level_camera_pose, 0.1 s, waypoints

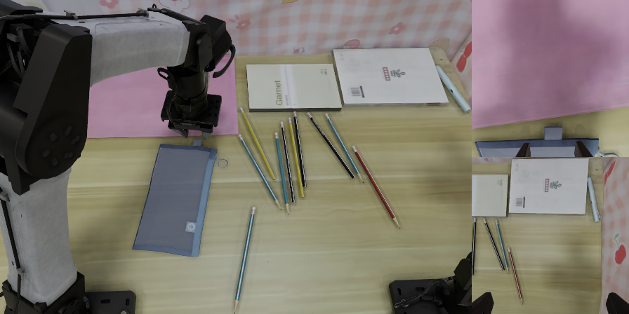R 399 294 347, -4 89 46, 100 2 4, 95. L -73 564 382, -1 100 1, 99 1 -12, 38. Camera 596, 1 87 50, 100 -1 0
R600574337496589546600502504095 L482641345499600501599501488038

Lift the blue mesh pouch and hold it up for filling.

L482645345499600499599501489036
